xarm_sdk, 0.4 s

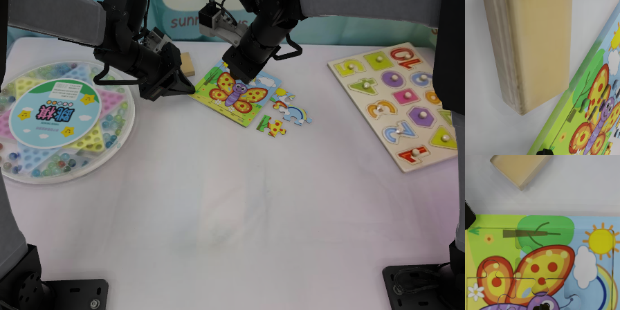R 415 2 46, 25 32 -91, 81 -58 2, 0. L 403 96 17, 14 -66 -73, 14 -72 68, 0. Camera -61 44 533, 50 -5 -86, -5 -100 3
right.set_servo_cartesian([414.5, 1.7, 45.5, 178.9, -24.1, 54.7])
right.set_gripper_position(0)
left.set_servo_cartesian([402.9, 96.1, 17.3, 137.2, -0.7, 11.4])
left.set_gripper_position(0)

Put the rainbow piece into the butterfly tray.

right.set_servo_cartesian([412.3, -1.1, 24.8, 180.0, -21.4, 54.2])
left.set_servo_cartesian([402.1, 99.8, 13.5, 138.5, 0.0, 12.3])
